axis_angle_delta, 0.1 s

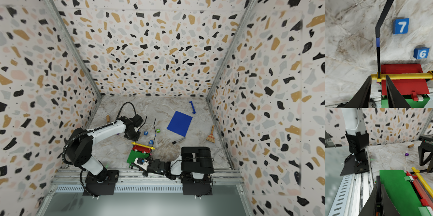R 56 88 84, 21 94 -26, 98 -22 -1, 9. L 233 123 68, 6 -4 -100, -24 -97 3, 31. Camera -133 -52 872, 64 -3 -76, 0 -100 4

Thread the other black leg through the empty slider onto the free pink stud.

right position: 0.0 0.0 0.0; rotation: 0.01 -0.48 -0.88 0.1; gripper: 0.0
left position: 0.3 -0.1 1.9; rotation: -0.46 -0.82 0.34 1.1; gripper: 3.2
